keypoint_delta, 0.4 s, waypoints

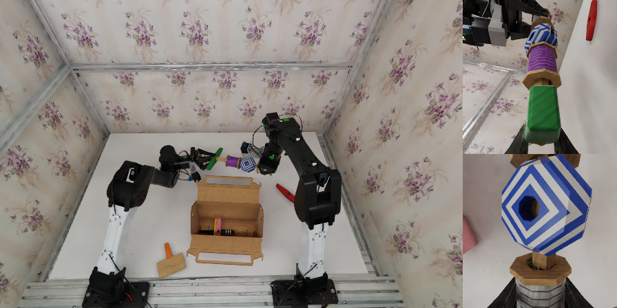R 137 729 544, -14 99 9, 32 -4 95, 41. L -69 758 617, 99 -7 14, 9 98 -18, 26. Camera 885, 1 76 65, 100 -1 0

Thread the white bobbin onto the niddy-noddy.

R487498507514499539487502462 L500499500498475505503525496
